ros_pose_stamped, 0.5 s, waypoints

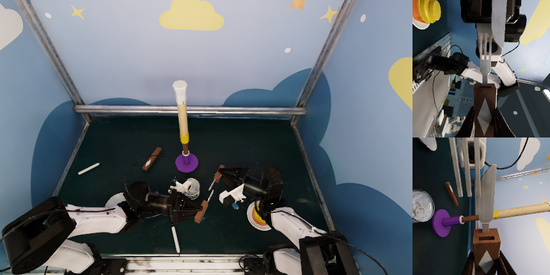R 276 -129 195, 50 86 -11, 21 0 98, 24. L 131 -45 218, -16 -99 2, 22 -1 98, 23. Camera -125 -53 885, 64 -2 -77, -1 -100 2
right_pose: {position: {x: 0.2764, y: -0.1289, z: 0.1954}, orientation: {x: 0.260, y: 0.697, z: 0.659, w: 0.112}}
right_gripper: {position: 0.0236}
left_pose: {position: {x: 0.1307, y: -0.0451, z: 0.2178}, orientation: {x: 0.698, y: 0.019, z: -0.135, w: 0.703}}
left_gripper: {position: 0.0234}

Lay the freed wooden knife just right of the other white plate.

right_pose: {position: {x: 0.2874, y: -0.1355, z: 0.1876}, orientation: {x: 0.257, y: 0.700, z: 0.658, w: 0.110}}
right_gripper: {position: 0.0130}
left_pose: {position: {x: 0.1147, y: -0.0368, z: 0.2246}, orientation: {x: 0.696, y: 0.016, z: -0.136, w: 0.705}}
left_gripper: {position: 0.0129}
